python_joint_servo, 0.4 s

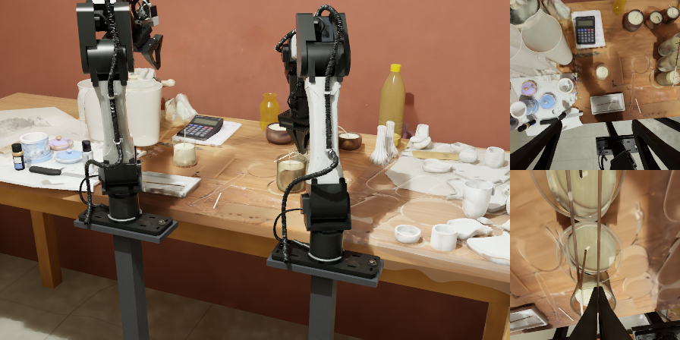R joints 25 111 90 -66 3 42, 348 -69 96, 8 -3 -100, -29 -96 1, 2. L joints 31 74 92 -84 17 32, 244 309 300, 48 -5 -87, -8 -100 1, 94. Camera -957 -442 602, 86 33 -38, 36 -93 0
right.servo_j([0.436, 1.941, 1.573, -1.144, 0.061, 0.730])
right.gripper.move(0.002)
left.servo_j([0.534, 1.285, 1.613, -1.474, 0.289, 0.552])
left.gripper.move(0.094)

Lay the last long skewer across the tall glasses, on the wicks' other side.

right.servo_j([0.443, 1.941, 1.567, -1.132, 0.063, 0.738])
right.gripper.move(0.000)
